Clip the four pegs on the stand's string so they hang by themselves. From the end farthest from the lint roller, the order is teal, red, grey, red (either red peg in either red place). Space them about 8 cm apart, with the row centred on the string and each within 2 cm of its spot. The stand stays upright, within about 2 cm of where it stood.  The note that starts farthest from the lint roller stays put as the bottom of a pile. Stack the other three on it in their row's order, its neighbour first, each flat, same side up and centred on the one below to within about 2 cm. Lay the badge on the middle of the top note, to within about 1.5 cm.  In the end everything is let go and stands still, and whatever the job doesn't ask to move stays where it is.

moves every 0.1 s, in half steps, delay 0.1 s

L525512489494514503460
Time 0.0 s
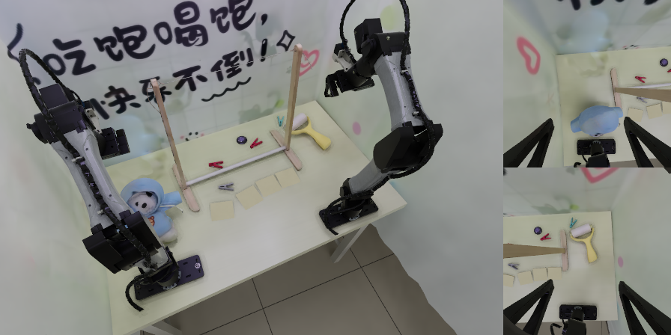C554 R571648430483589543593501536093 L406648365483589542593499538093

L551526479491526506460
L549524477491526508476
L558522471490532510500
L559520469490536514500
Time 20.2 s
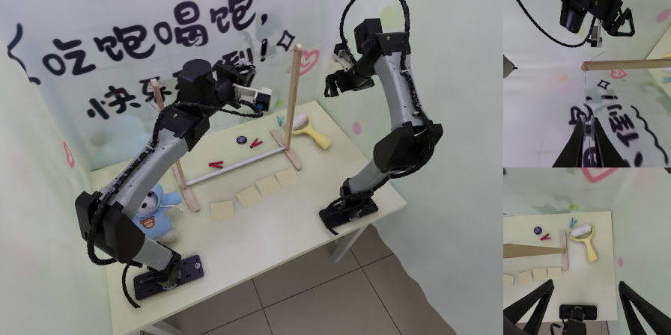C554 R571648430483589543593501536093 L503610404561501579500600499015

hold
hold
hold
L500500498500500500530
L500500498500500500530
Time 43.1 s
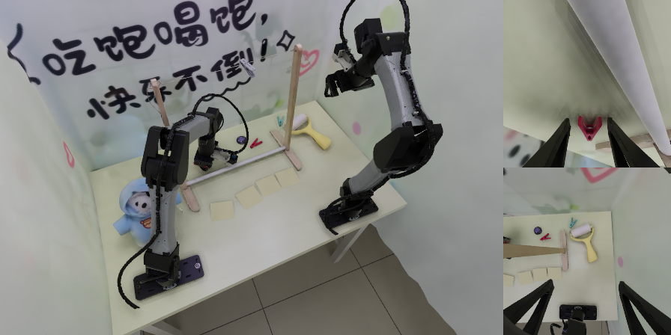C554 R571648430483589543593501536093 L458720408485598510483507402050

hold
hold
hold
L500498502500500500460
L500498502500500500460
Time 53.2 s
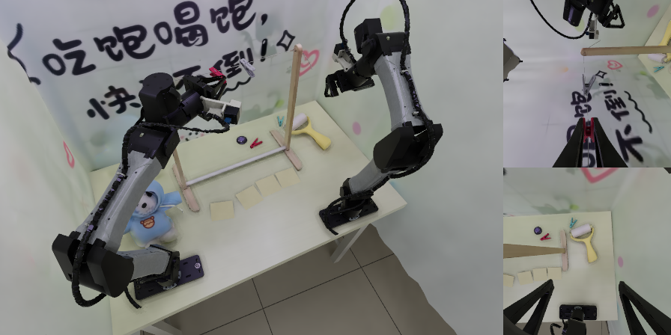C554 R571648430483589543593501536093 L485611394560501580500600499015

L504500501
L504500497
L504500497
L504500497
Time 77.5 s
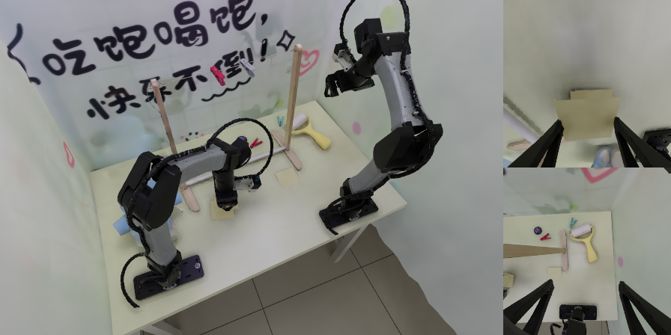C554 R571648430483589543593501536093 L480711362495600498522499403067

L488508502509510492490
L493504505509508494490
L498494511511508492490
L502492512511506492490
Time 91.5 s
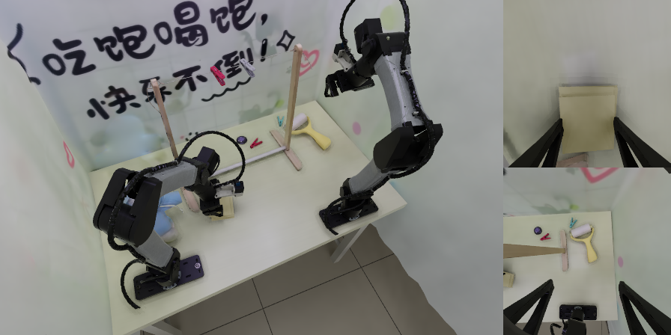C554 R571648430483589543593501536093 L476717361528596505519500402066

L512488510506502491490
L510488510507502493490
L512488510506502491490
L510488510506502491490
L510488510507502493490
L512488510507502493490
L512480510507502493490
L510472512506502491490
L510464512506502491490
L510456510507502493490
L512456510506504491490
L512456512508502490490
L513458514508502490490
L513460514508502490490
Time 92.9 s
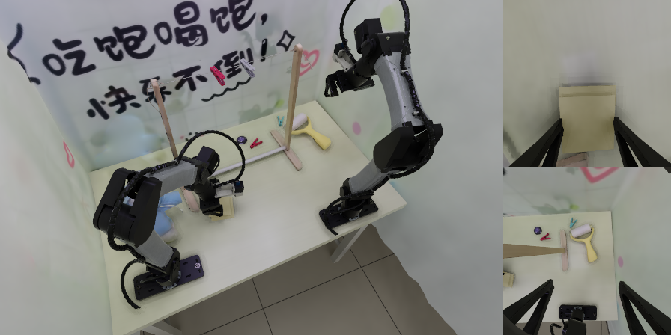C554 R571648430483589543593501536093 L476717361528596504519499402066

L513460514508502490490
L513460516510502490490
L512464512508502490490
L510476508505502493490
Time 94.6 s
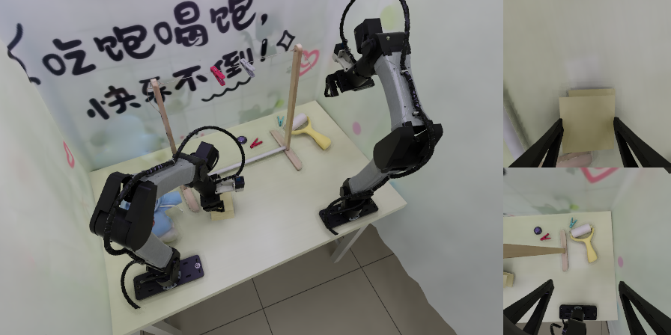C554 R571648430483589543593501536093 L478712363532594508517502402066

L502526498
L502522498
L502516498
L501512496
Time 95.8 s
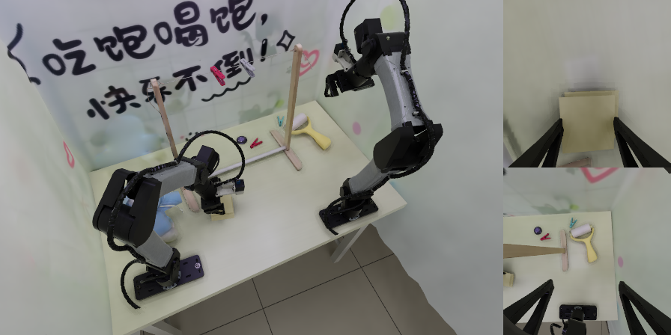C554 R571648430483589543593501536093 L478716362532595507518501402066

R467520455495512497466 L500500500500500500515
R466522449495512495481 L500500500500500500511
R468516445497518496500 L500486500
R473514442497522496500 L500472500
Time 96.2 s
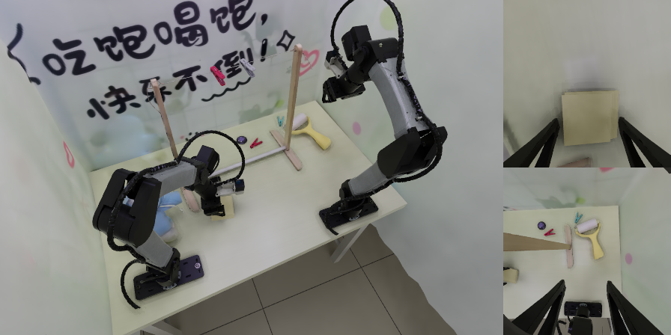C554 R565651424484590541593501536060 L478716362532595507518501402079

R465522431493522497500 L500458500
R480516447495520497500 L503456504
R484520448495524497500 L497442509506496499500
R482524444495524497500 L491434506506492499500
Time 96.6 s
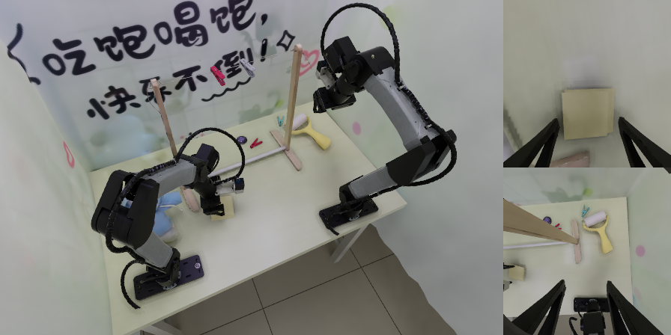C554 R557653414485591539595501533060 L477713362531595506518500402079

R471530432495522497500 L487426504506488499500
R468534437495524497500 L474418505508480499500
R470540445497528496500 L462416503508474499500
R467544453499532496500 L451416501508468499500
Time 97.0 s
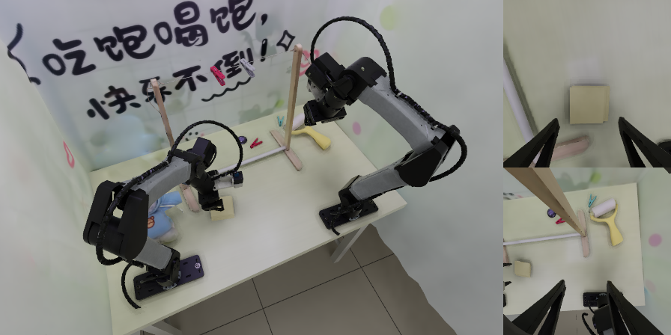C554 R549657404487592537595502530060 L476704362533594511523503403079

R461550466501532494500 L447418499508466499500
R456554480505534493500 L445424498506466499500
R450558491506536491500 L442428496506466501500
R464542501507530495500 L457446498504476501500
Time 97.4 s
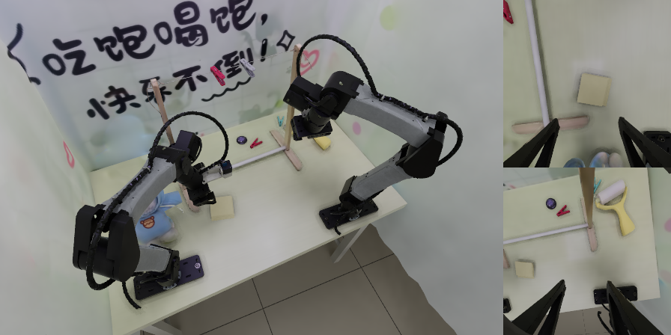C554 R541665396493593535598499522060 L469693362532593520539506408079

R459538511509528496500 L456446494504476501500
R454540516511528496500 L452444492504474499500
R442550517511526492500 L442436492508468499500
R456542514509522494500 L455444496508476501500
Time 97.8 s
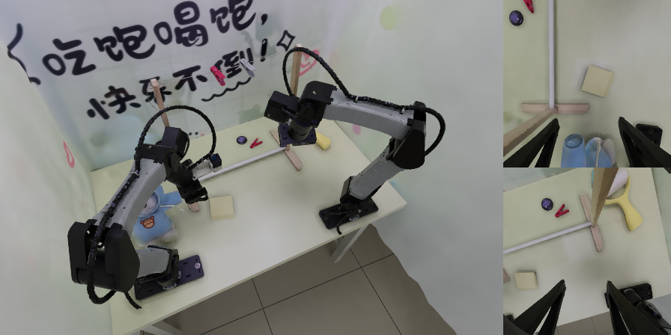C554 R533673395500593536599496511060 L463686362530592525551507414079

R456536524509522496500 L456448492506476501500
R451530531512524498500 L449450489504476499500
R437538536511524494500 L437444487506470499500
R450528529509518496500 L453450490508478501500
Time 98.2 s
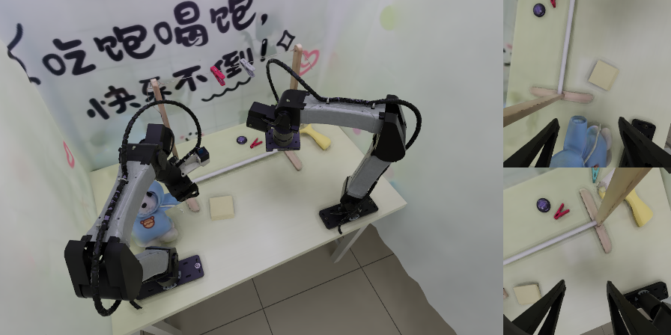C554 R524680398507593536600493500060 L455680361526592530562508422079

R452526535510518498500 L459454487508480499500
R453522543510518498500 L457456485506478499500
R441530553509522496500 L443452486506472499500
R459528544507518495500 L459456489506480499500
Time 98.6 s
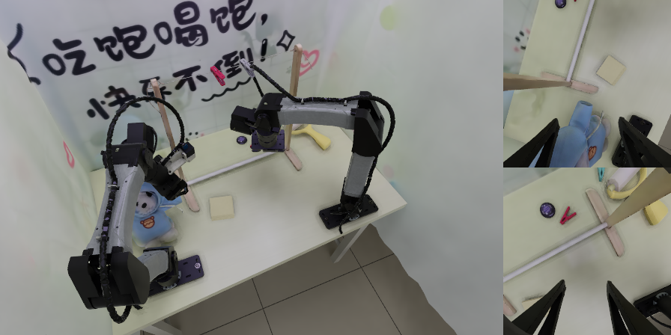C554 R514686402509593536599493493060 L447675359522591535573509432079

R466526549507518495500 L460460491506482497500
R467522555506520497500 L458466491506482497500
R455526567506522497500 L446464494506476497500
R473528552505516495500 L461468497506484499500
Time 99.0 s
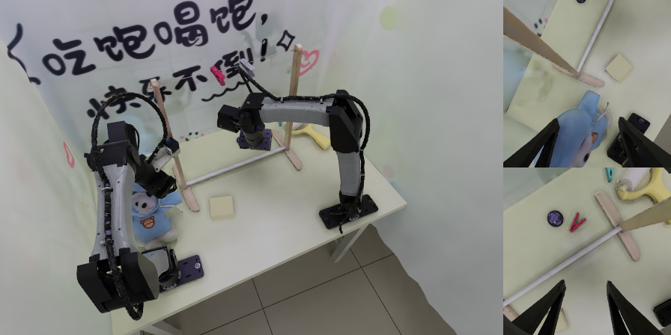C554 R504692410512593535598494483060 L438671358516591539583509445079

R477530551503516495500 L462472505504484497500
R475528555501516496500 L455476512501482496500
R464528572502520500500 L442476519501476496500
R481530554499516496500 L456476516504484497500
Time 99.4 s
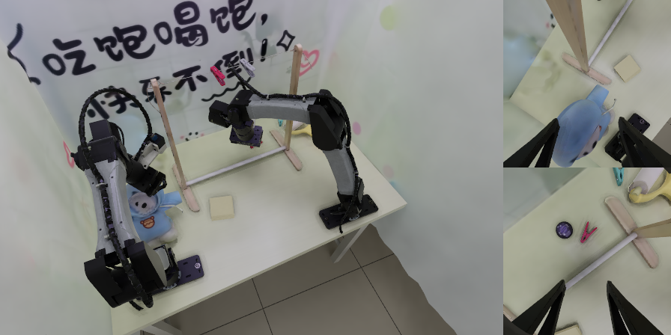C554 R498696417512593535597496476060 L432669359514591540589507454079

R491534550497516494500 L460476528504484497500
R489530551495514497500 L458474538504482497500
R482528556496516499500 L451474545504478497500
R491532552495514497500 L453476543504478497500
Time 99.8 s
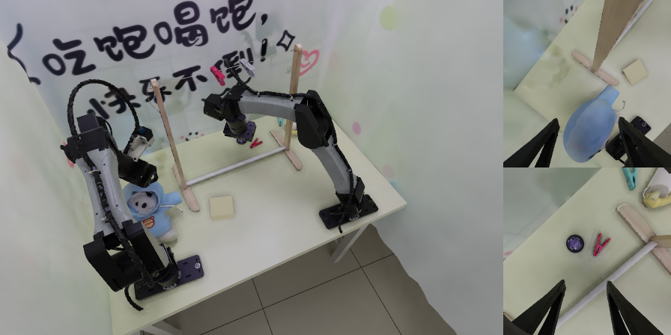C554 R491700429512593534595500468060 L424668364512591539593503464079

R501534538495512495500 L460476540506482499500
R505532526495508495500 L468474536506484501500
R508528519495508495500 L474476533507488503500
R507526517495506495500 L477478529507488503500
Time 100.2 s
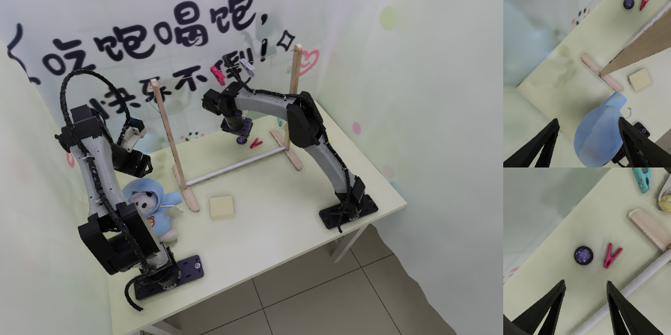C554 R490703434512594533593501464060 L420667369511591539595501470079

R507524517497506494500 L478480526505490505500
R509524515497506494500 L478480524505492505500
R509524515497506494500 L478480522505492505500
R507524515497506494500 L480480522505492505500
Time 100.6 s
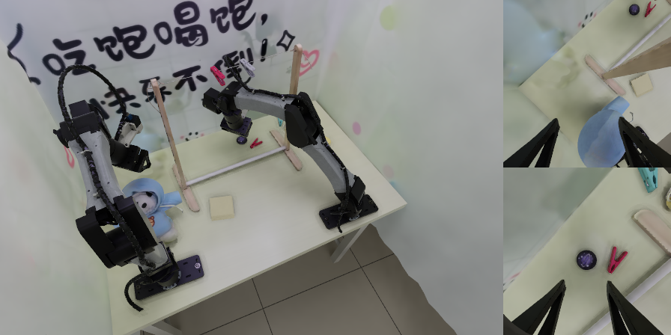C554 R489705437511594532593502462060 L418666372510591539597500474079

R507524515497506494500 L481482520505494505500
R510520510497504494500 L485482517505496505500
R513518504497504492500 L486482513505496505500
R514514501497502492500 L488482510505498507500
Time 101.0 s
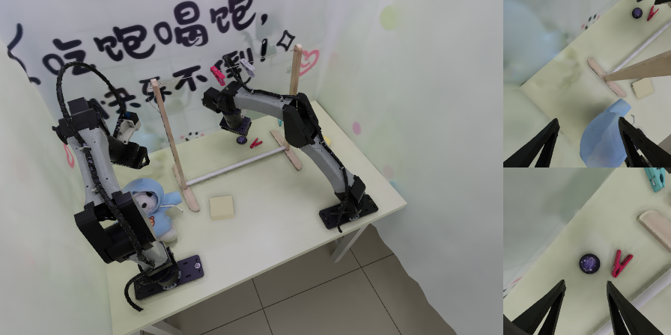C554 R488706439511594532592503461060 L417666374510591539597499476079

R512514500497502492500 L489482508505498507500
R514514499497502492500 L489484508505498507500
R514514499497502492500 L489484508505498507500
R512514500497502492500 L491486508505500505500
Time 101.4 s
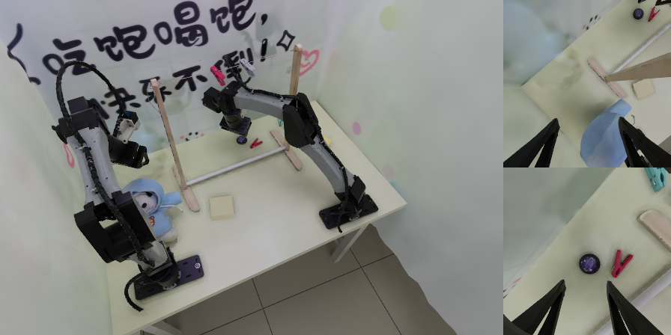C554 R488707439511594531592502461060 L417665374509591540597500477079

R510510500499502494500 L495490505
R506504501 L496496503
R504498499
R504498501
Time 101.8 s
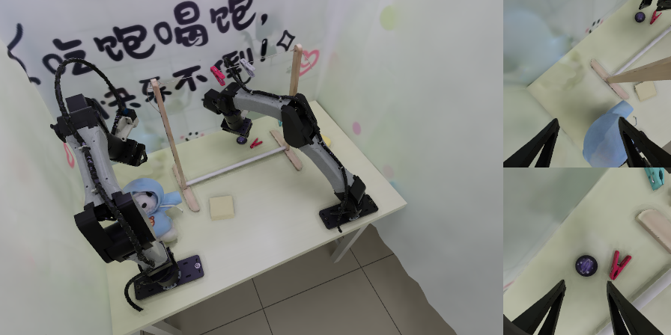C554 R489709439514595530592499460060 L416664375507591542597503478079

R502498502
hold
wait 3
R502504502
R500510502
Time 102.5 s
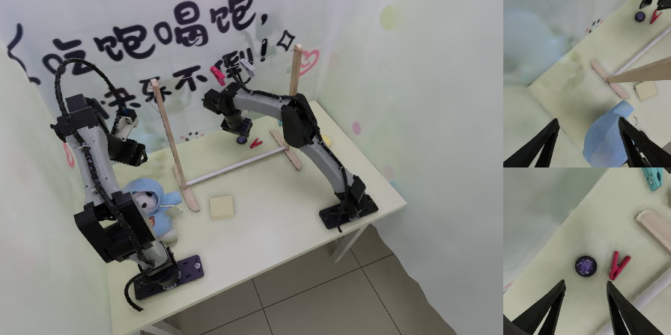C554 R490709439514594530592499460060 L416664375507591542597503477079

R498514502
R495514505
R495516507
R495518507
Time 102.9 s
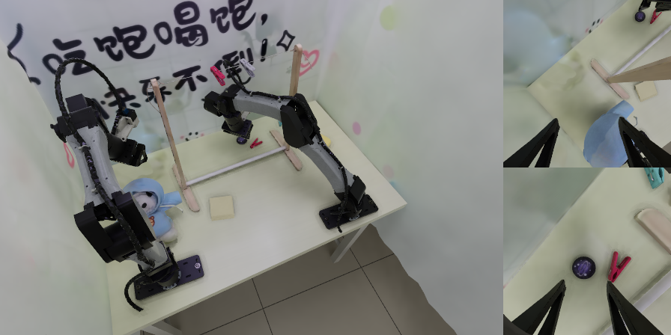C554 R490711439515594530592498460060 L416664375507591541597503477079

R496518509
R496516509
R496516509
R496518509
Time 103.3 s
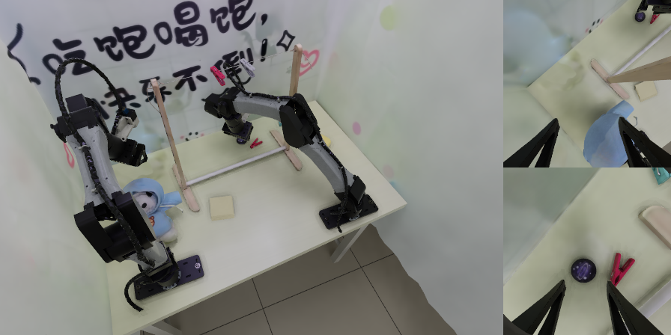C554 R490713439515594530591498460060 L416664375507591541597503477079

R495518507
R497520507
R497522507
R497522507
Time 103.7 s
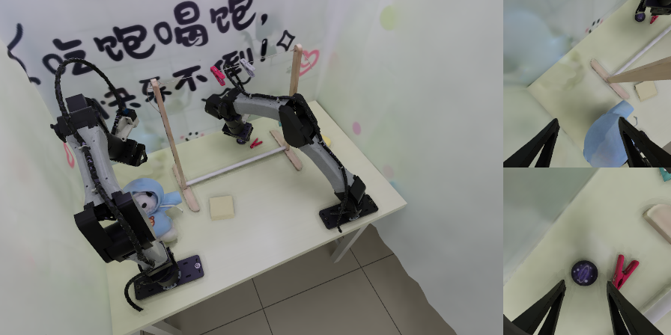C554 R490715439515594530591499459060 L416664375507591541597503477079

R497520509
R497520509
R499524506
R499526506
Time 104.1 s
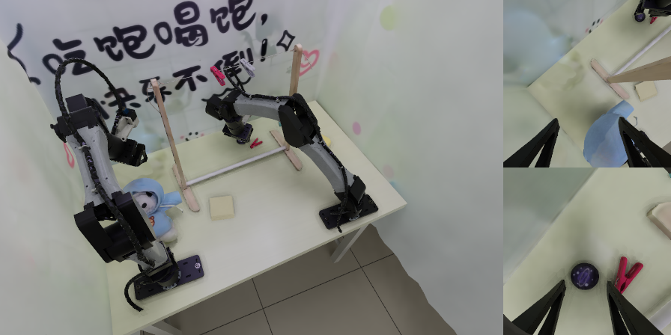C554 R490717440514594530591499459060 L416664375507591541597503477079

R497524507
R497526507
R499528504
R501530504
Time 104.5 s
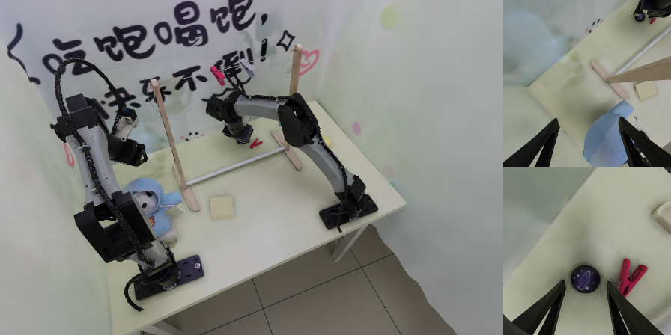C554 R490718441514594531591500459060 L416664375507591541597503477079

R501528504
R499528506
R499528506
R501530506
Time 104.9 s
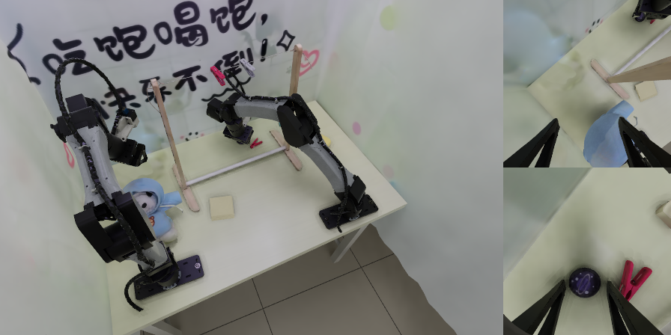C554 R490720441514594531591500459060 L416664375507591541597503477079

R503534506
R500500500500500500500
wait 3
R498504502
R498508502
R498508502500500500477
R498508500500500500477
R500508500500500500488
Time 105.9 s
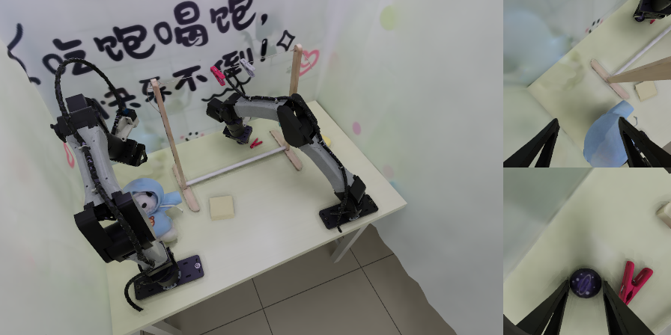C554 R490720441514594531591501459044 L416664375507591542597503477079

R500508500500500500494
R500508500500500500494
R500508498498500500494
R500492498498498498504
R502476498495496497500
R495450483495492497500
R488424470495490497500
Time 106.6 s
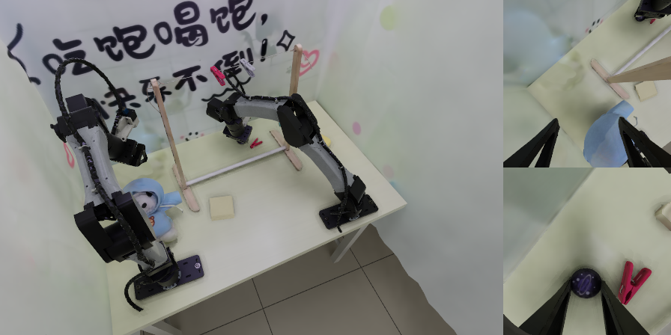C554 R490719441514594532591500459044 L416664375507591542597503477079

R481426442495482495500
R476432421497478494500
R470438402497472494500
R477440427500478498500
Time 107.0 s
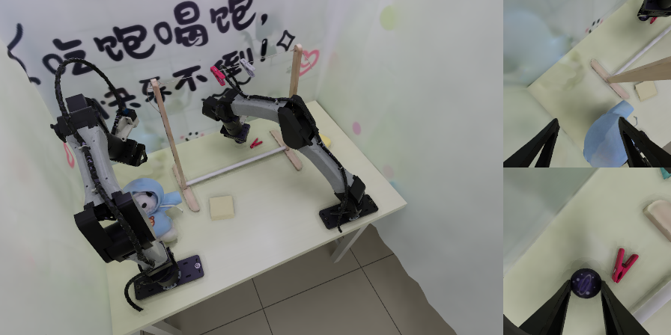C554 R488714435516594530593496464044 L416664375507591542597503477079

R482438432500478502500
R483444430500478502500
R483448420500474502500
R480450435501478504500
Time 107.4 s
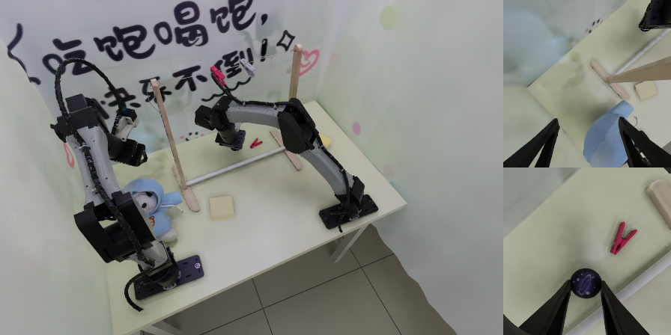C554 R485711424515594531596493474044 L416664375507591542597503477079

R477456427501474506500
R477460427501474508500
R478462414499470508500
R476460435502476510500
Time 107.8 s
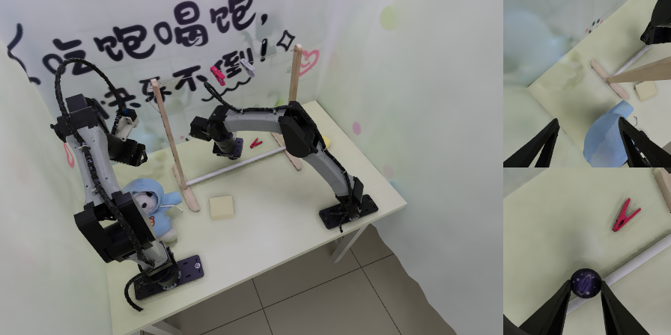C554 R484710412513594531598491485044 L416664375507591542597503477079

R473460430500474512500
R476464425500474512500
R480468414498470511500
R479466429498476513500
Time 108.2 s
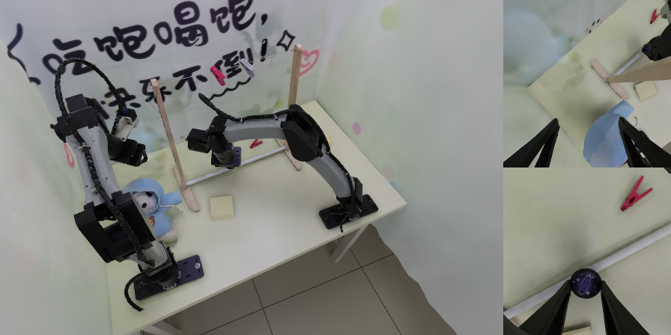C554 R482710401510594533600491497044 L416664375507591542597503477079

R476464425498474513500
R478466423498474513500
R478466411498470513500
R479466427498476513500
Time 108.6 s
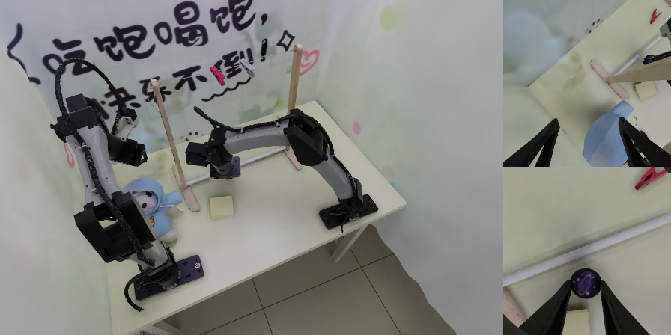C554 R481710390505594534599492509044 L416664375507591542597503477079

R478464423496476513500
R480464422496476513500
R482466412496472511500
R484466426496476511500
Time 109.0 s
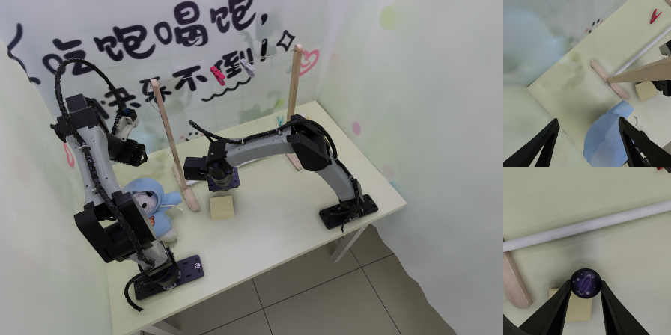C554 R479710378500594534598493520044 L416664375507591542597503477079

R483474430496476513500
R488482443496480511500
R486486446496482511500
R483484450496484513500
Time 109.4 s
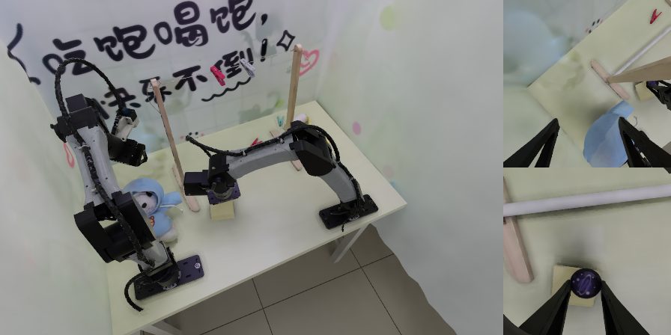C554 R478712369495594534595494530044 L416664375507591542597503477079

R484478458496486511500
R487482472496490511500
R487484484496494509500
R490490488496494509500
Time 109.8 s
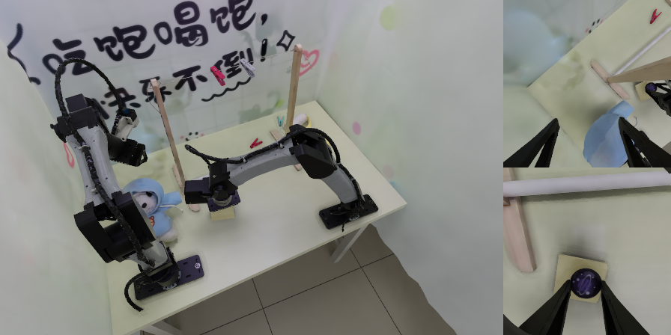C554 R478714364493594533594495534044 L416664375507591542597503477079

R490484488496494509500
R490488490495494507500
R490488488495494507500
R490488488495496507500
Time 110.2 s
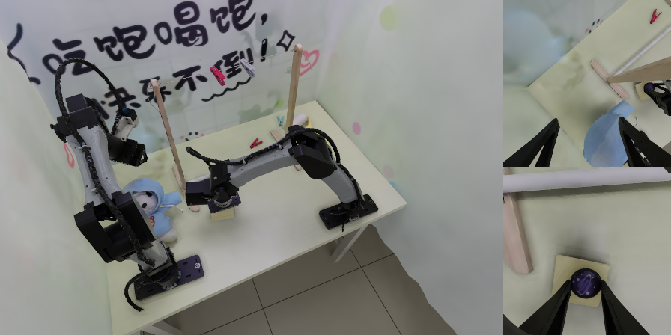C554 R478715364492594533594496534044 L416664375507591542597503477079

R492490489495496507500
R494492489495496505500
R496492489495496505500
R496492489496496503500
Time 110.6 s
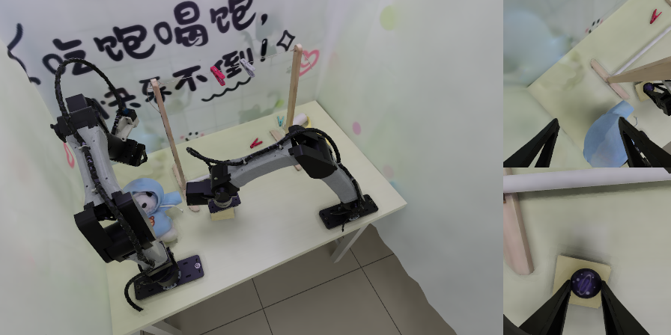C554 R477716364491594533594497534044 L416664375507591542597503477079

R496492489496496503500
R496492489496496503500
R496492489496496503500
R496492489496496503500
R496492489496496503500
R496492489496496503500
R496492491496496503500
R496492491496496503500
R496492491
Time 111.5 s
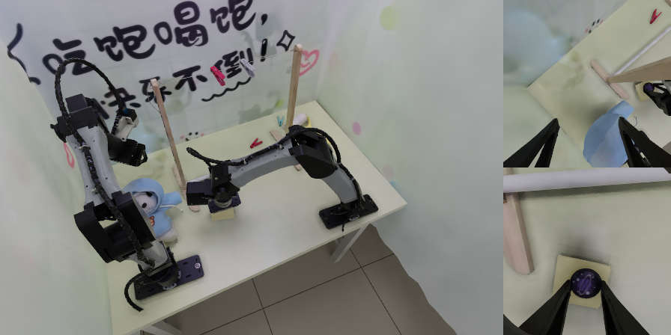C554 R477716364490594533594497535044 L416664375507591542597503477079

R497492492
R498494498
R499492504
R499492506
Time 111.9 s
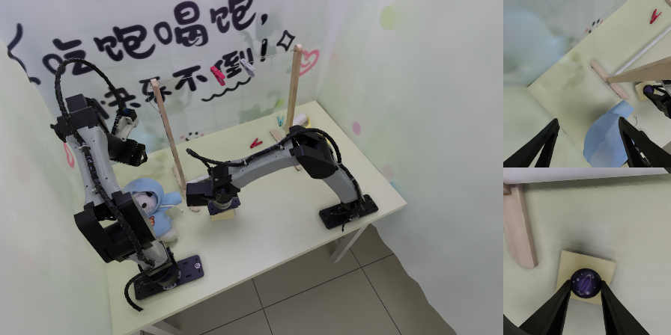C554 R477716362489595531593499537044 L416664375507591542597503477079

R499492506
R499494506
R499496506
R499498506
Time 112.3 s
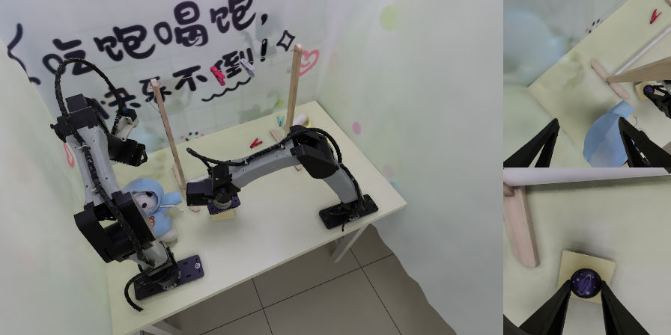C554 R477715362488594531593500537044 L416664375507591542597503477079

R499500506
R499498504
R499498504
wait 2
R500500502502500500515
R500500502500500500515
R500500502500500500510
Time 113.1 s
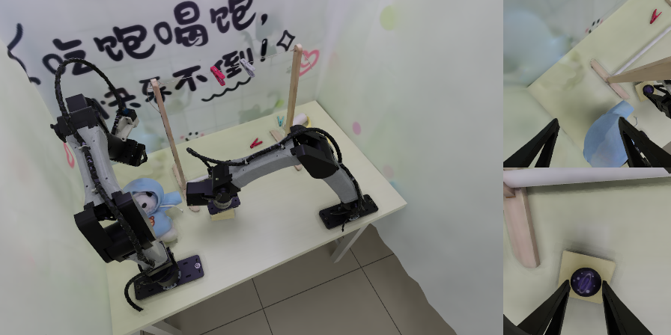C554 R477715362488594531593500537057 L416664375507591542597503477079

hold
hold
hold
R500478500
R500456500
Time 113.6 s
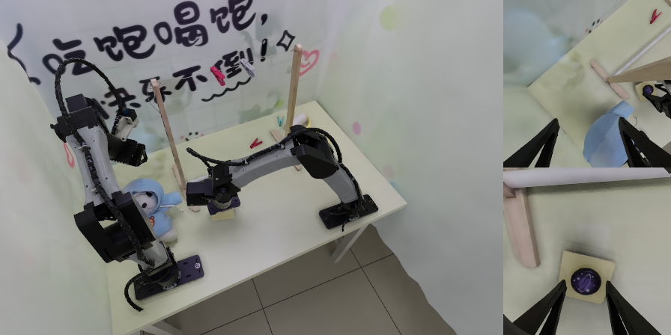C554 R477715363488594531593499537057 L416664375507591542597503477079

R507450525498510500500
R514454552496522499500
R526476579493532497500
R532496588493538495500
